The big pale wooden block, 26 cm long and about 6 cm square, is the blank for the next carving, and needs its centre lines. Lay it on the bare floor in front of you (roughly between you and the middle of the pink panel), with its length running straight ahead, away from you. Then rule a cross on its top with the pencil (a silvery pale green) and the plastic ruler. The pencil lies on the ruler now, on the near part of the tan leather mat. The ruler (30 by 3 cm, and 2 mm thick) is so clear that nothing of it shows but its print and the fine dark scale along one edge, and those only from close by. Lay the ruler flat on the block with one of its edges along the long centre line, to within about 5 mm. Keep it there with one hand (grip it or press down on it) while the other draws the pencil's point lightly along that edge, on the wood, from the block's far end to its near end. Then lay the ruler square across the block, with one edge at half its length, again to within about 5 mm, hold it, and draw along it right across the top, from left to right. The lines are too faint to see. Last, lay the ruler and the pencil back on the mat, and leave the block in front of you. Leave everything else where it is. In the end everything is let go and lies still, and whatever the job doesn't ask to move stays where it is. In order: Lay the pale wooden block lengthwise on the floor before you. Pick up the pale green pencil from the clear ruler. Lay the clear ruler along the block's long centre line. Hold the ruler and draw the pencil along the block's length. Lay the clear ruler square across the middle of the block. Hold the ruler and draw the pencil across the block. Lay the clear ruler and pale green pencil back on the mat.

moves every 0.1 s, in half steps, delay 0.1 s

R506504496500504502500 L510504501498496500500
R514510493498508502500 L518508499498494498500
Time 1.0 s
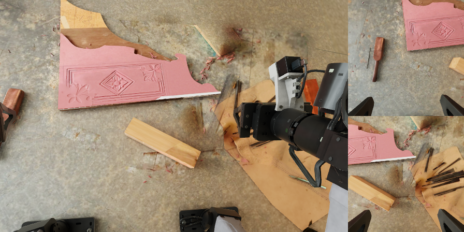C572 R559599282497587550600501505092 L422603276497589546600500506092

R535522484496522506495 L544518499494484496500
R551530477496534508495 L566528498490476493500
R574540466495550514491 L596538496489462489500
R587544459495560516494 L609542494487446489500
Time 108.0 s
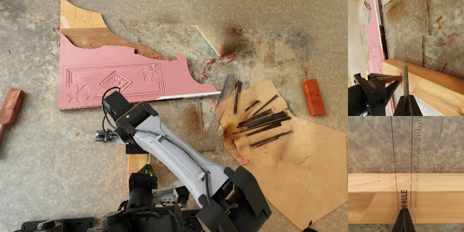C572 R492665275498600501497499600000 L501648254515569570503571430007

R545604451472500472500 L508510494
R545600453473500474500 L508510494
R545600453473500474500 L508510494
R545600453473500474500 L508510494
R545602453471500474500 L508508494
R545602451471500474500 L506506494
R545602453473500474500 L504502496
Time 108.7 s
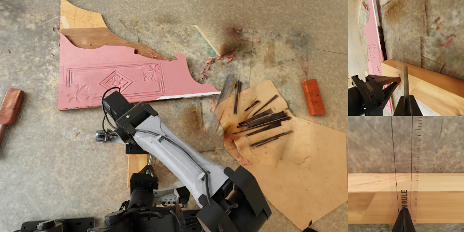C572 R492665275498600501497499600000 L502649253515570570502570429007

R545600453473500474500
R545602451471500474500
R545604451472500472500
R545604451471500474500 L502498496
R545600453473500474500 L500496494
R545600453473500474500 L501486488
R545602453473500474500 L497480484
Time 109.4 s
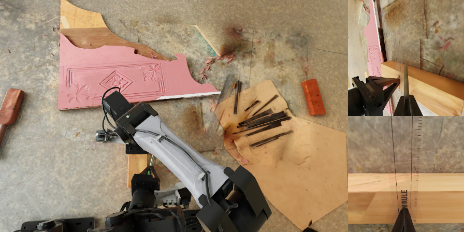C572 R492665275498600501497499600000 L503649253516570570503570429007

R534578464479498479500 L491470475
R523554475485498483500 L484464471500498508494
R513530487493498490500 L478460469501496510494
R502510498498498494500 L472456470501496510494
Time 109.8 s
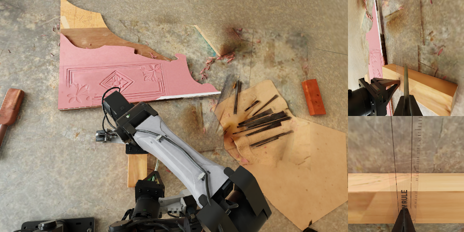C572 R492665275498600501497499600000 L507644248520570568504569428007

R502496498498498494500 L467460478503494512494
R504482498498498494500 L463464484505494512494
R504466498498498494500 L462472492505494512494
R506454498498498494500 L464480498505494512494
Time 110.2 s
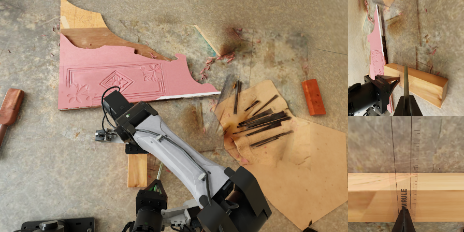C572 R492663275498600501497499600000 L508638243520571567503568427007

R508464496498498494500 L466486504505494510494
R510478493496498492500 L470490506508494508494
R510492493496498494525 L472492506508496508494
R508498496498498494525 L474492506508498508494
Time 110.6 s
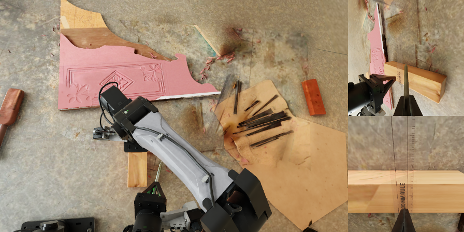C572 R492659275498600500497500600004 L507637242519572567504568427007

R506502500500498496540 L473492508508498508494
R504506500500498496526 L473492508506498508494
R504508500500498496514 L473492508506498508494
R504508500 L475492509506498508494
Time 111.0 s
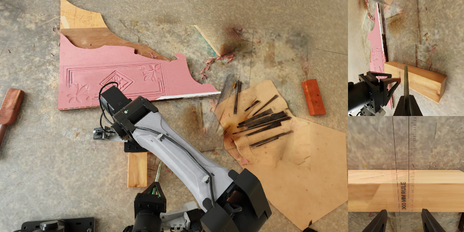C572 R492659275499600500497500600049 L507637242519572567504568427007

R504512500 L475492509506498508494
R504514500 L475492509506498508494
R504518500 L475492509506498508494
R504520500 L475492509508498508494
R504520498 L478492507506498506494
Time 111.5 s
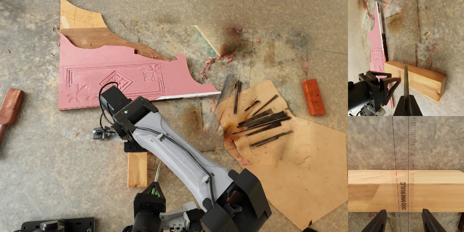C572 R492660275498600500497500600050 L506637242518572568503568427007

R504520498 L484492507506498504494
R504518498 L486492505
R504518500 L488494505
R504516500 L490494503
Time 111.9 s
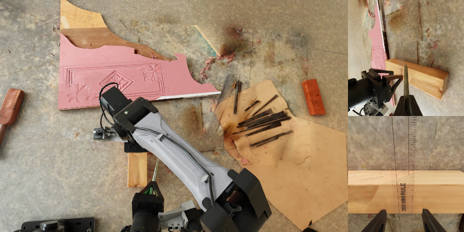C572 R492660275498600500497500600050 L505637242516571568503569428007

R504516498 L490494503
R504516498498498494500 L490494503
R504516498498498494500 L490494503
R504516498 L490494503
R504516498498498494500 L490494503
R506516500 L492496504
R506516500 L494498502
R506514500 L496502502
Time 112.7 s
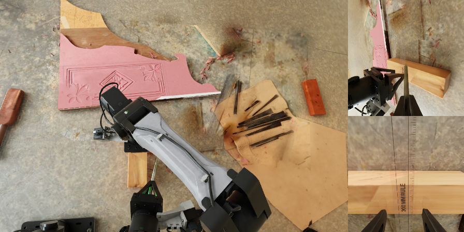C572 R492660275498600500497500600050 L504636243516570569503570429007

R506512500 L496502500
R506512500
R504510500
R504510500
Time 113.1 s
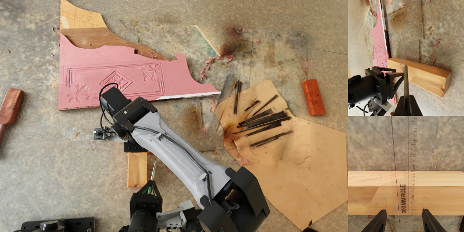C572 R492661275499600499497501600050 L504636243516570570503570429007

R504508500
R504508500
R504508500
R504508500
R504508500
R504508500
R502506500
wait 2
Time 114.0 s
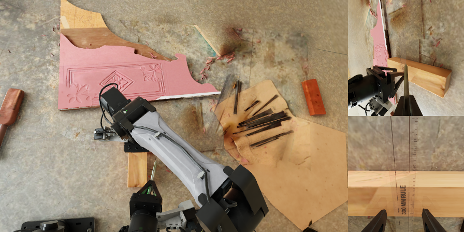C572 R492662275500600499497501600050 L504636243516570570503570429007

hold
R498504498
R496506498
R492510498
R490514495500496500500
R490516495
R492518496
R494518498
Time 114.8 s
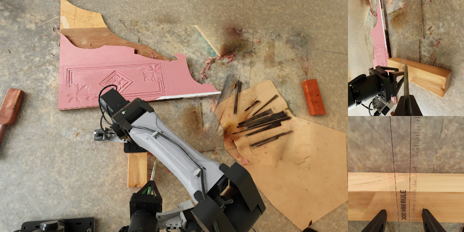C572 R492664275501600499496501600050 L504636243516570570503570429007

R494518498
R500500500500500500500
R500500500
R500498500
R498496502
R498494500
R498492500
R498490500
R498490500
R498488498
R498486498
R498484498
R498482498
R498482498
R498482498502500502466
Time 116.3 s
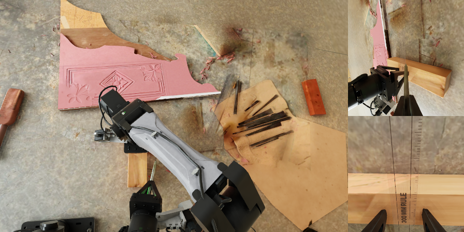C572 R492665275501600499496501600050 L504636243515570570503570429007

R498482498502500502466
R498482498500500502482
R498482498500500502486
R498482498500500502486
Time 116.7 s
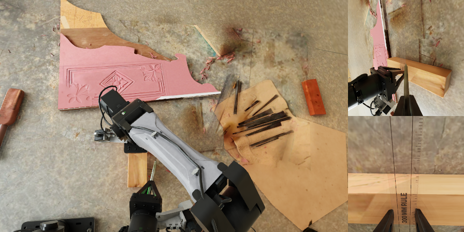C572 R492665275501600499496501600031 L504636243515570570503570429007

R498482498502500500486
R498482498
R498482498
R498482498
R498482498
R496482498
R496484500
R498488500
R500488500
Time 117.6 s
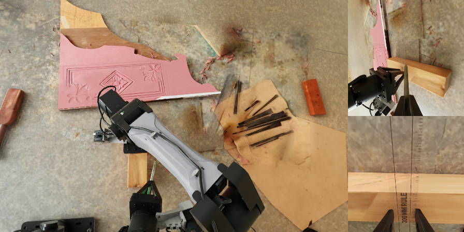C572 R492664275502600498495502600030 L504636243515570570503570429007

R498490502
R498488502
R498488502
R498490502
R498490502
R498490502
R498490502
R498490502
R498490502
R498490502
R498490502
R498490502
R498490502
R498494502
hold
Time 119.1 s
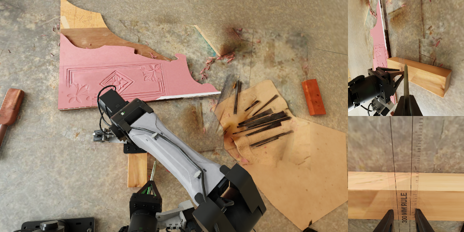C572 R492663275501600499495501600030 L503636243515570570503570429007

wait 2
R500498498
R500496498
R500488500
R500480500
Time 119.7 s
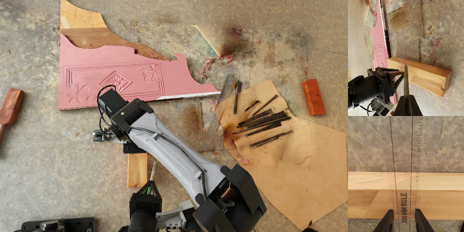C572 R491662275501600499496501600030 L503636243515570570503570429007

R500470500
R502464498
R512464499498504500490
R522466497498508500490
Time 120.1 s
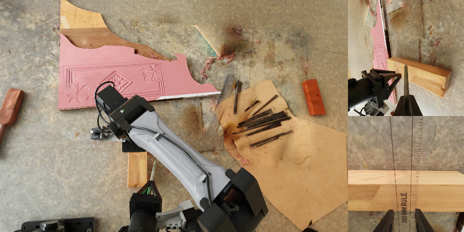C572 R491658275500600500496500600030 L503636243515570570503570429007

R552474501496522498490
R576480504496536498490
R615490513496554498490
R644506508494566498490
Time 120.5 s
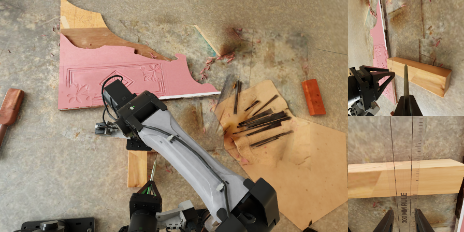C572 R497652277499600502506498600030 L503636243515570570503570429007

R660516505492574496490
R660520507492578498490
R658520511494580498490
R656520511496578500490
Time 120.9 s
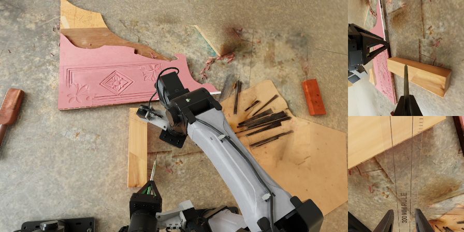C572 R522651280500600501544499590030 L503636243515570570503570429007

R654520511496578500490
R654520511496578500490
R650522505496576500490 L510500505498500498494
R648522497498576500490 L518502507
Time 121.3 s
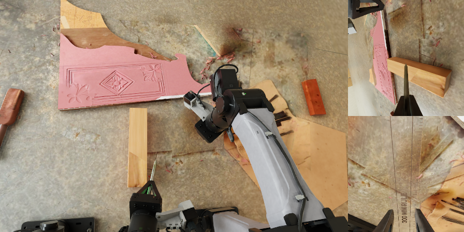C572 R548651283500600501578500562030 L503636243515570570503570429007

R645526482498576500490 L541504516492502492494
R642530470498576500490 L565504522489504485494
R639536454498576502490 L602506534483504477494
R638538442498576502490 L634502538482506469494
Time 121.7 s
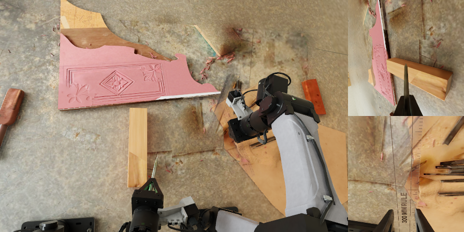C572 R572651279500600500597500524030 L505637245515571568503569428007

R636540434498576500490 L660498543478510461494
R634538432500576500490 L668496544476512457494
R634542432500576500490 L670496546477512455494
R636546430500576502490 L672494544477512455494
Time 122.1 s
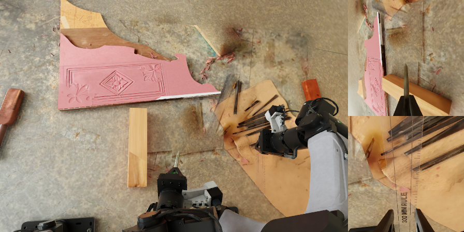C572 R595653268501600500598500482030 L522640252523575562511561422007

R638550432498576502490 L674494544477514453494
R646544438500576500490 L674492546477514453494
R652536441502578496490 L670492542479514453494
R652536439502578496490 L670492538479514453494
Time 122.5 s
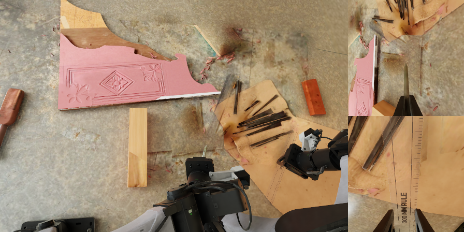C572 R616657255499600499582500443030 L543642259536576553519550416007

R648540433502578498490 L667496524479512453494
R646542432500580500490 L665498516477512451494
R628548437500572500490 L662502503475510450494
R608554440500566504490 L661504495475508450494
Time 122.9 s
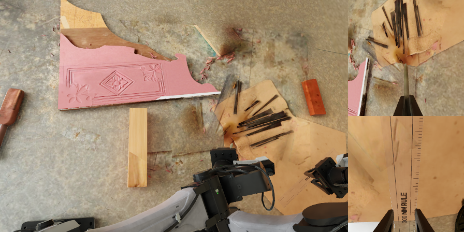C572 R641659245502600500553499415030 L564644263549574545523539411007

R571564452500550508490 L659504489475508450494
R552572463500540508490 L659504483475508450494
R523574475497526510490 L657504479475510450494
R515572487500516506490 L660502471475510448494
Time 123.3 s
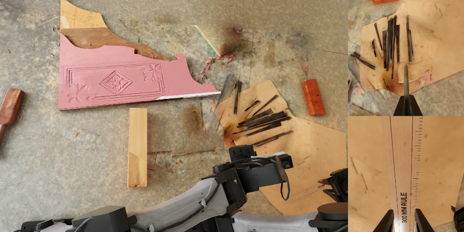C572 R652664238502600500530500405030 L582648264561570538529526408007

R512562493500508502490 L654504467477512451494
R512556493 L648506467477512453494
R507556490 L628510471478510457494
R503554490500504506490 L608514476482510463494
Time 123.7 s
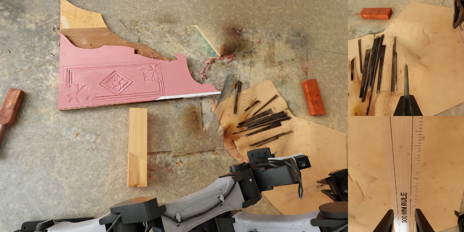C572 R654666238503600500527500404030 L602652261572561531531512406007

R501552490500504506490 L577516480486510471494
R501552490500504508490 L559514483489510475494
R501552488500504508490 L541508486493510480494
R501552490500504508490 L537500488495508480494
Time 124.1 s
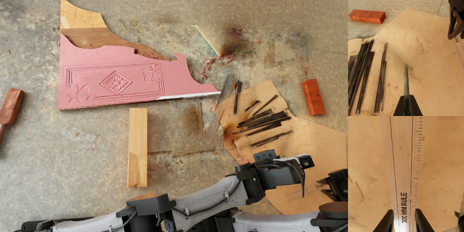C572 R654667238503600500527500404030 L610657259576558528531504405007

R501550490500504506490 L535492490497508480494
R501548490500504506490 L533494490497510482494
R501548490500504506490 L531498488497510484494
R501548490500504506490 L531500488497510484494
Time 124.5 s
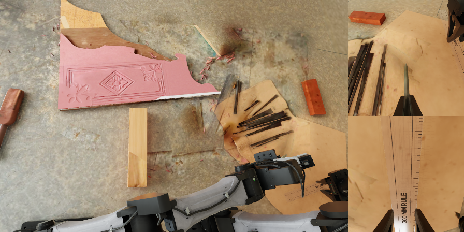C572 R654667238502600500527500404030 L610656259578557528531503405007

R501548490500504506490 L529500490499510484494
R501548490500504506490 L529500490499510484494
R499542490500502506490 L529502490499510486494
R498528492 L527504488497510488494
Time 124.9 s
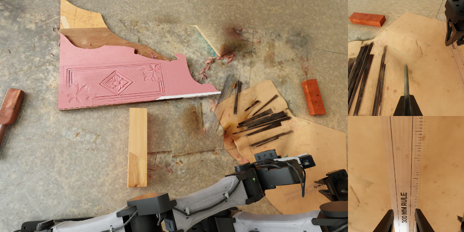C572 R654670237501600500526500403030 L611656259578556528531503405007

R500512498 L527506488497510488494
L527506488497510488494
L527506488497508488494
L527506488497508488494
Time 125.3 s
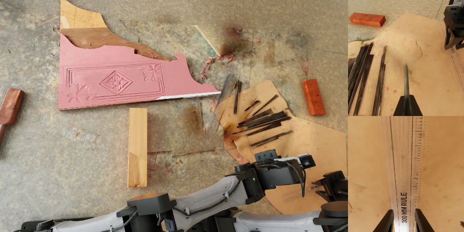C572 R654673237500600500525500403030 L611656259578556527531503405007

L527506490497510488494
L527504490499510488494
L527504490499510488494
L525506489499508488494
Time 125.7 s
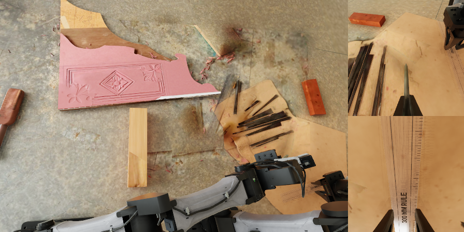C572 R654673237500600500525500403030 L611656259578556527531503405007

L525506489499508488494
L527504490499510488494
L525506489499510488494
L525506489499508488494
L525506489499508488494
L525506489499510488494
L525506489499510488494
L525506489499508488494
L525506489499508488494
R500500500500500500508 L525508489499508488508
R500500500 L525508489499508488500
R500504500 L523514489499508488500
R500508500 L523520489499508488500
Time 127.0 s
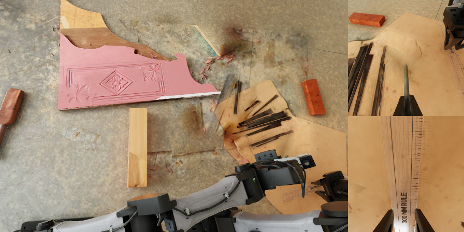C572 R654673237500600500525500403031 L611656259578556527531503405007

R500512500 L519528489499508488500
R502514500 L517532489499508488500
R502516500 L517528489499508488500
R504518500 L521514489499508484500
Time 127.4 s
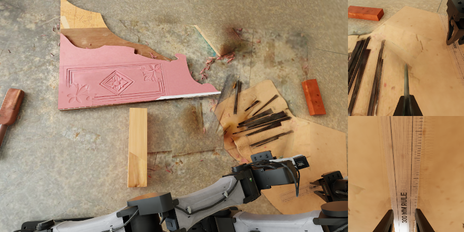C572 R654674237500600500525500403031 L610662259577558527531503405007

R502522500 L523506489499508482500
R502522500 L521510489499508482500
R502522500 L517514487499508484500
R502520500 L513516487499508486500
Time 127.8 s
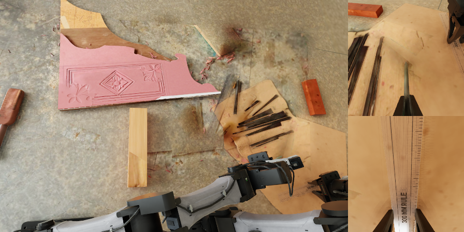C572 R654677237500600500525500403031 L610665259578556527531503405007

R502518500 L511518487499508488500
R500520500 L511516487499508488500
R498520498 L511514487499508490500
R498520498 L509516486499508490500
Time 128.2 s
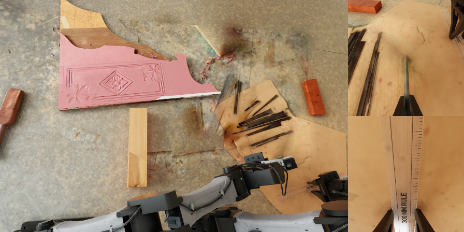C572 R654677237500600500525500403031 L609670258579555527531503405007

R498522498 L509518484497508490508
R498522498 L507522486497508490500
R498522500 L507522484497508490500
R498520498 L507522484499508490500
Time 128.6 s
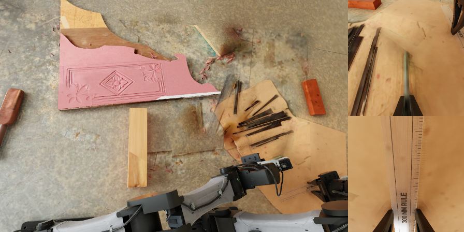C572 R654677237500600500525500403031 L608673258579555527531503405007

R498520498 L509524486499508490500
R498520498 L507526484496508492500
R498522498 L507528484496508494500
R498522500 L507528484496508494500
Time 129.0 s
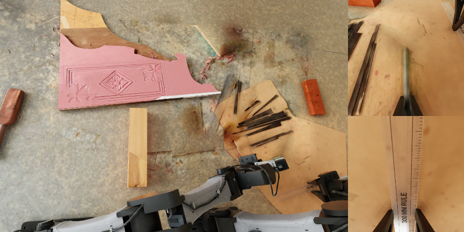C572 R654677237500600500525500403031 L607676258580554528531502405008

R498520498 L507526484496508494500
R498522498 L507528484496508494500
R498522498 L507528484496508494500
R498520498 L507526484496508496500
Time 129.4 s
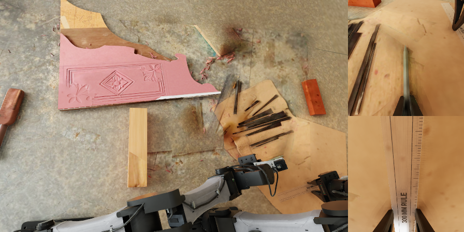C572 R654677237500600500525500403031 L607676258581552528531502405008

R498520500 L507526484496508496500
R498520498 L507526484496508498500
R498520498 L507528484496508498500
R498522498 L507528484496508498500
R498522498 L507526484496508498500
R498520498 L507528484496508498500
R498520500 L507526484496508496500
R498520500 L507526484496508498500
R498520498 L507528484496508498500
R498522498 L507528484496508498500
R498522500 L507526484496508498500
R498522498 L507528484496508498500
R498520498 L507528484496508498500
R498520498 L507526484496508498500
R498520498 L507526484496508498500
R498522498 L507526484496508498500
R498520498 L507526484496508498500
R498520500 L507526484496508498500
R498520498 L507526486496508498500
R498520498 L505526486496508498500
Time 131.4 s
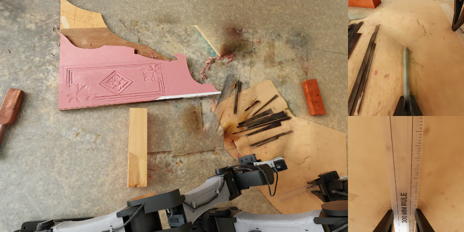C572 R654677237500600500525500403031 L608676258581552527531502405008

R498522498 L503526488498506498500
R498520498 L501526490
R498520498 L500526492
R498522498 L498526492
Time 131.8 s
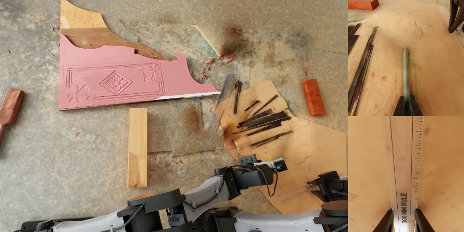C572 R654677237500600500525500403031 L608676257583550526529501404008

R498520498 L498526492
R498520500 L498526492
R498520500498500502525 L498526492498504504533
R498520498498500502525 L498526492498504504533
